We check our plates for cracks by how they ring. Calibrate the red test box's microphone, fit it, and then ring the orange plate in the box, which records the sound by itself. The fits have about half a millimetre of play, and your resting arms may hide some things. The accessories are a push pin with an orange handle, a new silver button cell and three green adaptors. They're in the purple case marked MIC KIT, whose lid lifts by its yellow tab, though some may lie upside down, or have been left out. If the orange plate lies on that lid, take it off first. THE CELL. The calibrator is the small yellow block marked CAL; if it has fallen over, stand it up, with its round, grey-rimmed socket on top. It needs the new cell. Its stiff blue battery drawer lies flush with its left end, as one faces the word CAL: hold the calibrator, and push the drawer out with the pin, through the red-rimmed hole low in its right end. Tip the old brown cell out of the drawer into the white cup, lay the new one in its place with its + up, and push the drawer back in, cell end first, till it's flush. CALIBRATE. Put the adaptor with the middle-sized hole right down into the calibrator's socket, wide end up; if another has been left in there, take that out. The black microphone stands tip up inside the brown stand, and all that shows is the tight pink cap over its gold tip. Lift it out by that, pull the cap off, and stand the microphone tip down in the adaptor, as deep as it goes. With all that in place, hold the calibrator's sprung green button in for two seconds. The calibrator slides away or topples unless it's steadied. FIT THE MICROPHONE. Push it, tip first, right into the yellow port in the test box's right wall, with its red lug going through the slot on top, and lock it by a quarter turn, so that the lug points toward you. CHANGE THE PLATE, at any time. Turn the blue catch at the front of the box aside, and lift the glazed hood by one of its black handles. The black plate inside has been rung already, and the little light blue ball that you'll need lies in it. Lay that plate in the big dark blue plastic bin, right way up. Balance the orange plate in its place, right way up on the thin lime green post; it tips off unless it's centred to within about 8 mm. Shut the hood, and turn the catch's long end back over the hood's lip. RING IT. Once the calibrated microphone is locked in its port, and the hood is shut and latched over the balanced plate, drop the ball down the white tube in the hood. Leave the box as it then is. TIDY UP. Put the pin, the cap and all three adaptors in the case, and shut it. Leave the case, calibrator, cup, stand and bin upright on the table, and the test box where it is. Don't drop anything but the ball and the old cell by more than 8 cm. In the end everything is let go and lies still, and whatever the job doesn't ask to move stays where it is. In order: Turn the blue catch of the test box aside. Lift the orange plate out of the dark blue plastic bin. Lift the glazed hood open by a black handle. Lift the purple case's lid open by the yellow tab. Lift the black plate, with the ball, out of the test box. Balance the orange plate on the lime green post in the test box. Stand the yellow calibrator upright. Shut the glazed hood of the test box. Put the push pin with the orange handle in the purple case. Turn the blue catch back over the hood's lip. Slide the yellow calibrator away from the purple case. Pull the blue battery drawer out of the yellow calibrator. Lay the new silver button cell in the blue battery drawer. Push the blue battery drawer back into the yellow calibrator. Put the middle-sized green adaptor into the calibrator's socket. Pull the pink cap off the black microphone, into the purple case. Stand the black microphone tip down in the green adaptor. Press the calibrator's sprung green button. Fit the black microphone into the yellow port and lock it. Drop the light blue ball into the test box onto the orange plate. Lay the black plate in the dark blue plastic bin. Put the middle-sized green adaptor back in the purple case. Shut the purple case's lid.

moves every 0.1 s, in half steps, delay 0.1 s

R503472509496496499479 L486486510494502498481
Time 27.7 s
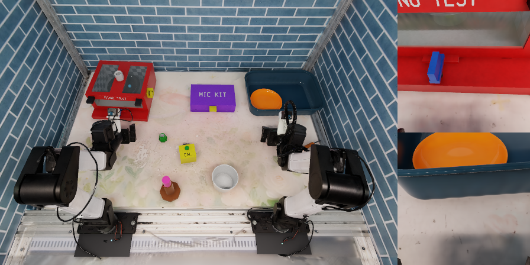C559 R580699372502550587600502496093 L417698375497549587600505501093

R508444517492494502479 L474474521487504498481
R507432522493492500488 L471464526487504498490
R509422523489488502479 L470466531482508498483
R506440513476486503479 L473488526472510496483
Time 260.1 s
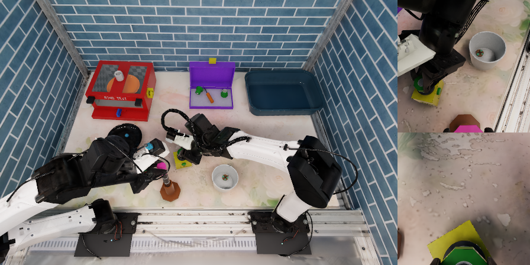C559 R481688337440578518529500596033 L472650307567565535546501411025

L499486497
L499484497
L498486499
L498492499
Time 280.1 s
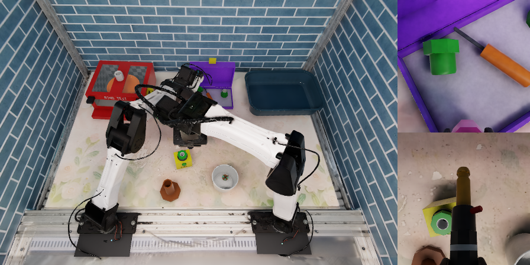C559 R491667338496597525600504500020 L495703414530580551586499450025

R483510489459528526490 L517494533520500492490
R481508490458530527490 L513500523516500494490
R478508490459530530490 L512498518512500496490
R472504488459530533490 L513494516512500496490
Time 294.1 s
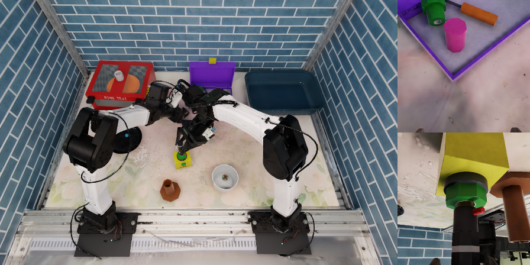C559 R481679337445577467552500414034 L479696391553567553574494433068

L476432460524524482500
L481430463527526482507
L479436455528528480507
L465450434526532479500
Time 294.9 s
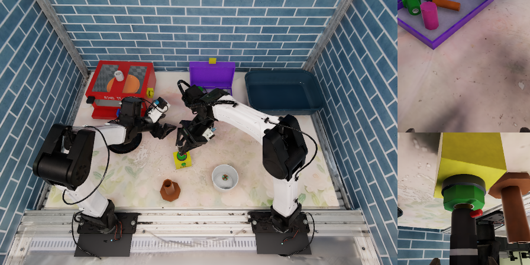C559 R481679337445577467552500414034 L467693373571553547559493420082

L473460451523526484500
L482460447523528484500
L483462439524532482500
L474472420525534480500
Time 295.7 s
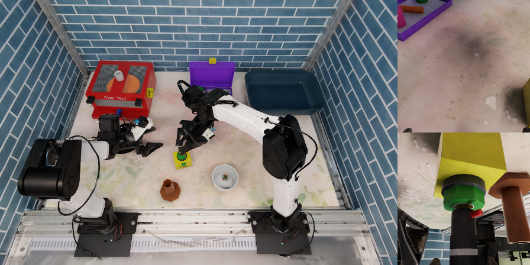C559 R481679337445577467552500414034 L458694354585539536541495409082

L508482433519522486500
L520478444519520486500
L533480443519518486500
L543490428517520485500
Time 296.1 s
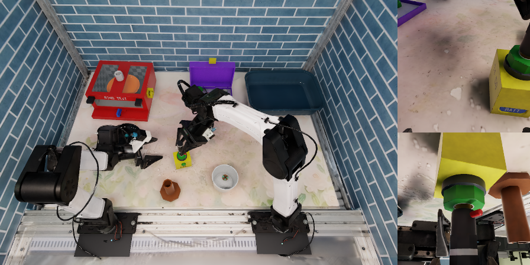C559 R481679337445577467552500414034 L460697343589534531534497406082

L536484445513516487500
L546490470512512489500
L554498488509508489500
L550506490506504492500
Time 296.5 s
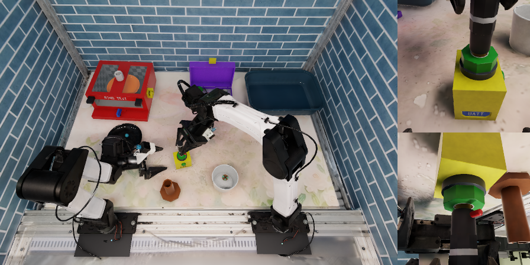C559 R481679337445577467552500414034 L467700334593530523524498403082

L544496510507498493500
L540478531514494493500
L540478534513494494500
L530478531511494495500
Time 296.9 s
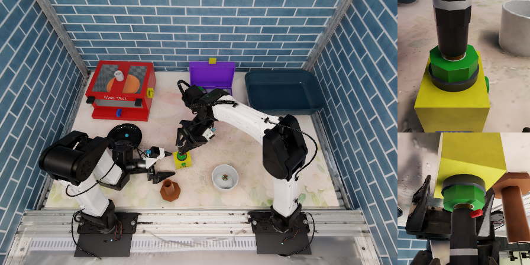C559 R481679337445577467552500414034 L473702332593529521523497403082

L525480528509494494500
L522484522506496494500
L522488517503498495500
L522486517505498496500
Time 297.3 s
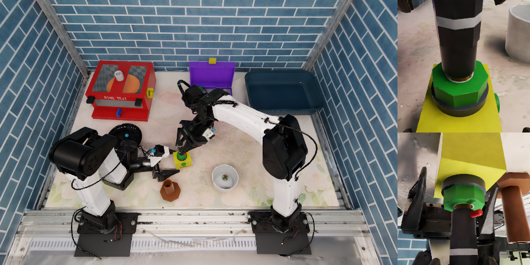C559 R481679337445577467552500414034 L477702334593528523524500403082

L522486517505498496500
L521488516
L517488514
L511488512
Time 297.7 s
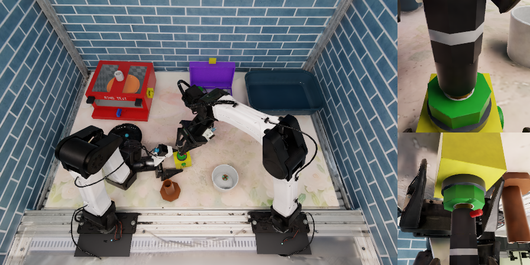C559 R481679337445577467552500414034 L480702335593528523524500403082

L507488512
L505488511
L505488511
L505488511
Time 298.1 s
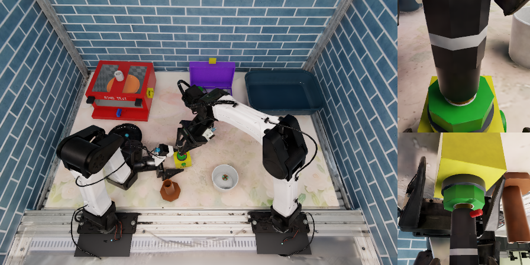C559 R481679337445577467552500414034 L480702336593527524525501403082

L504488508
L502492504
L502494501
L502494501
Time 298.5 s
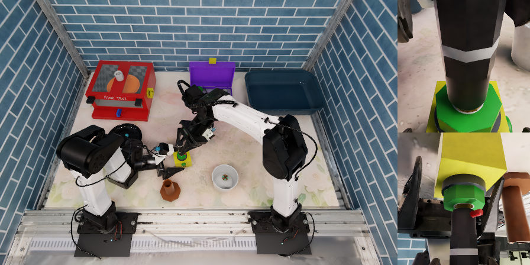C559 R481679337445577467552500414034 L481702337593527524525500403082

L502494501
L502494501
L500496500
hold
hold
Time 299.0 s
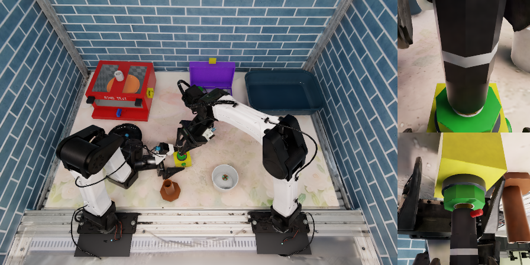C559 R481679337445577467552500414034 L481701337593526524525501403082

hold
L500498500500500500463
L500500500500500500463
L500500500500500500479
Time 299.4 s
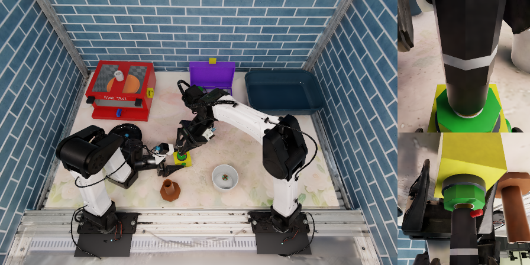C559 R481679337445577467552500414034 L481701337593526525525501403052

L499502497500500500493
L499502497500500500493
L499502497500500500493
L498502499
L498500499
L499500497
L499502497
hold
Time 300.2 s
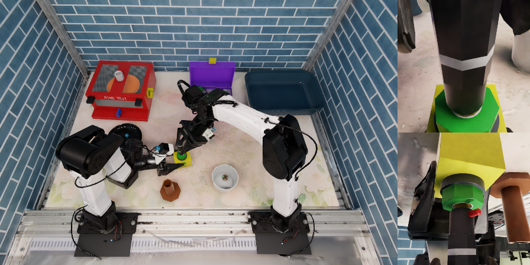C559 R481679337445577467552500414034 L481701337593526525525501403052

L500500500
hold
hold
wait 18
R500498500500500500466 L500500500500500500460
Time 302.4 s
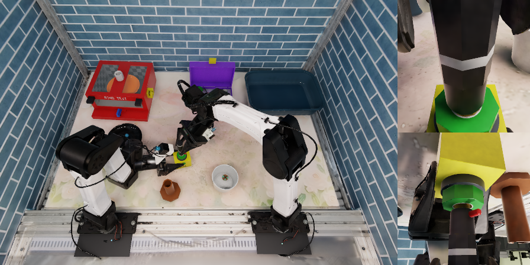C559 R481679337445577467552500414034 L481701337593526525525501403052

R500498500500500500466
R500498500500500500483
R500500500500500500482
R500500500500500500482
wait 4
L500500500500500500525
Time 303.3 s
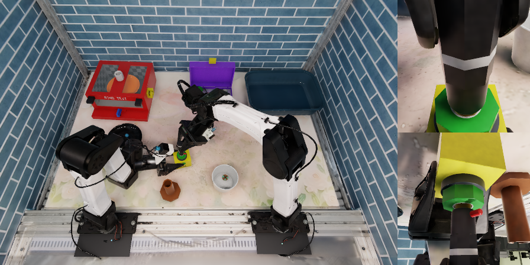C559 R481679337445577467552500414020 L481701337593526525525501403052

L500500500500500500524
L500500500500500500522
hold
hold
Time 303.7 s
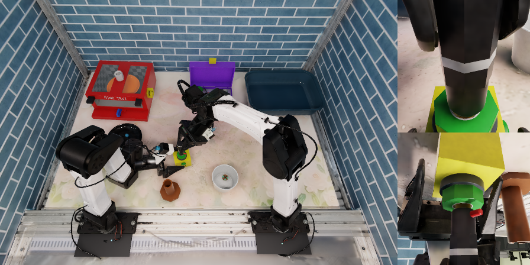C559 R481679337445577467552500414020 L481701337593526525525501403075

hold
R500478500 L471496490
R500458500 L443488481
R500456500 L441488478
R501456498 L436488489496500507500
R503460495 L435498498490500515500
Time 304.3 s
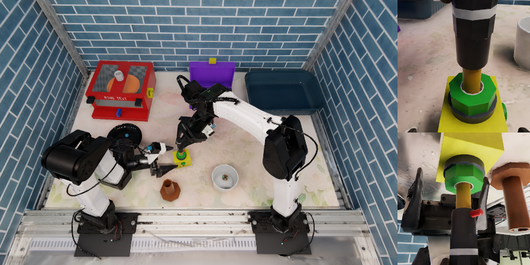C559 R480673337444576467552501414020 L473697337593525528528504404075

R503464495 L435504500487498516500
R504464501504498501490 L433516506481496521491
R504464505507494500490 L431532503471496526491
R504464508509492501490 L433532504470494528495
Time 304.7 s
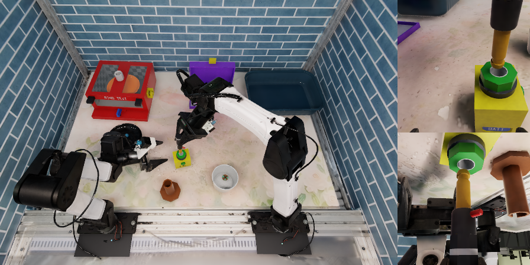C559 R480666338444576468552503415020 L461694343588533535534507406067

R502482518518486505490 L431528503470492528494
R502510526523482505490 L429532499467490528494
R504526527522482503490 L432530498468490527500
R503530535527480506490 L428528503470490528494
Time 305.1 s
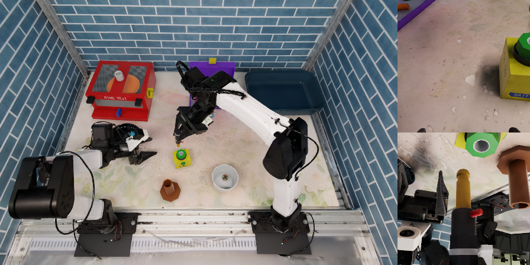C559 R480661339442576471558514420020 L450694349580546537540504409062

R501534539530478505490 L426528504469488530494
R499534538527480506490 L431532500468490527500
R498534539530480505490 L430528501470488528494
R498534539531478504490 L426524504470488528494
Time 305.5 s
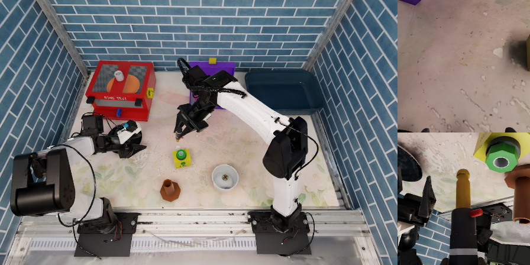C559 R480663343441577475565527429020 L439696354571560538546502411054

R496532538529478503490 L430518504473488526500
R497532541532478502490 L428516508472488527494
R496528546535476501490 L425518508472486527494
R496522546533478500490 L430518504473488526500
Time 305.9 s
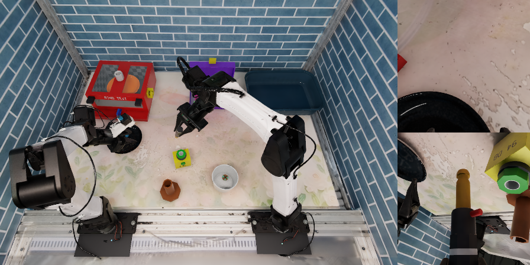C559 R480665346442578478571536439020 L429696359560570539552502415047

R495520547536476500490 L427514509473486526494
R496522550537476498490 L426512511472486527494
R497520544533478498490 L434512509476488525500
R497522548537476495490 L456514495480492516500
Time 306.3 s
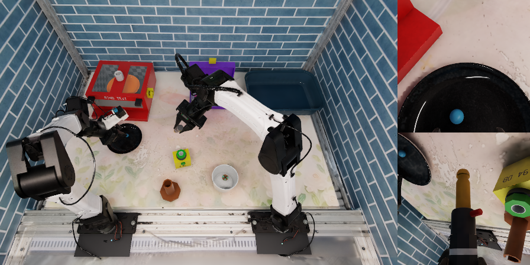C559 R479667351444581483578545456020 L417695366545581538559505419040

R496524553540472493490 L478516478483496508500
R497526555546470492490 L490516475483498503500
R496528557547468490490 L494512480486498500500
R497528555548466489490 L496510481488500500500
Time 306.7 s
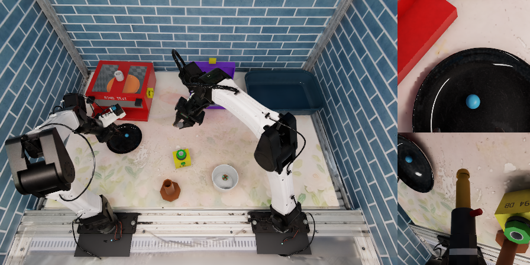C559 R479669356447584490583549475020 L415696365541584536560505420040

R494526560550466490490 L497510483489500498500
R494526560550466490490 L497508486491500499500
R494524560552466491490 L498504492
R493524562552466491490 L501500496
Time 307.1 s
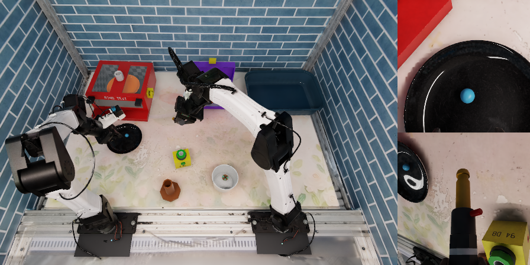C559 R479672362452588500588548499020 L414697363542585533560501420040

R490524563552464491490
R491530561550464490490
R492538559548466489490
R492536559548466489490
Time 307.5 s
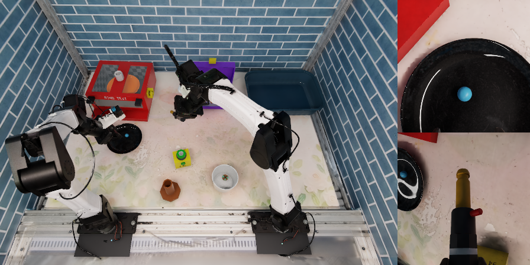C559 R479673369454588511587543525020 L414697363542585532560501420040

R492534559549466487490
R490528563552466491490
R490526566552466491490
R490524566552466491490
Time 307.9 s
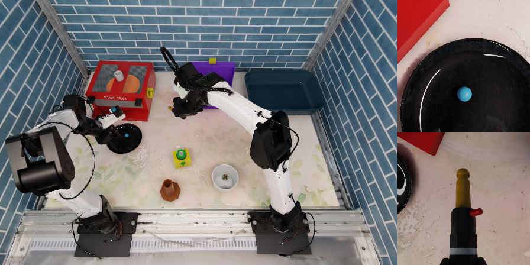C559 R478677373455587519583533545020 L414697363542585532560501420040

R489516567553466492490
R489516567555466493490
R491516568555468493490
R493512569555468493490
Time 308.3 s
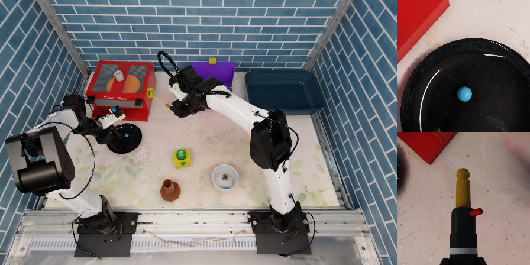C559 R477681379454584529573517567020 L414697363542585532560501420040

R490504573555468496490
R489504572555468496490
R490508570554468495490
R489510567554468495490
